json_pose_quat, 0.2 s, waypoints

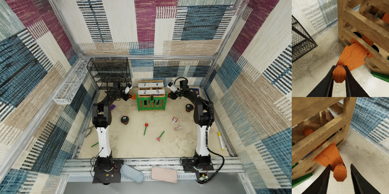R 563 -183 94, 49 52 -70, 72 -70 -1, 47. L 560 197 90, 49 -51 -70, -70 -71 3, 22. Camera -124 30 897, 64 1 -77, -1 -100 -2
{"right": {"position": [0.563, -0.183, 0.094], "rotation": [0.158, -0.849, -0.357, -0.356], "gripper": 0.047}, "left": {"position": [0.560, 0.197, 0.090], "rotation": [0.158, 0.856, -0.345, 0.350], "gripper": 0.022}}

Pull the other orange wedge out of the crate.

{"right": {"position": [0.561, -0.184, 0.093], "gripper": 0.042}, "left": {"position": [0.560, 0.198, 0.093], "rotation": [0.158, 0.856, -0.346, 0.351], "gripper": 0.021}}
